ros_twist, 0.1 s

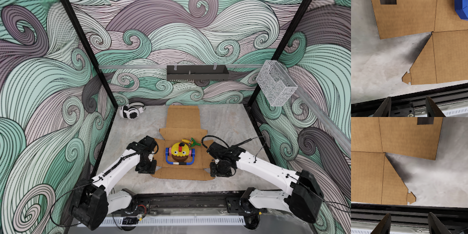R 134 -155 86, -2 11 -99, -2 -99 -11, 46. L 151 210 88, -5 -11 -99, -10 -99 11, 42. Camera -128 62 890, 65 0 -76, -1 -100 -1

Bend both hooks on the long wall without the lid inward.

right_twist: {linear: {x: -0.002, y: 0.005, z: -0.025}, angular: {x: 0.00, y: 0.00, z: 0.00}}
right_gripper: {position: 0.046}
left_twist: {linear: {x: 0.002, y: -0.012, z: -0.028}, angular: {x: -0.01, y: -0.03, z: 0.01}}
left_gripper: {position: 0.042}
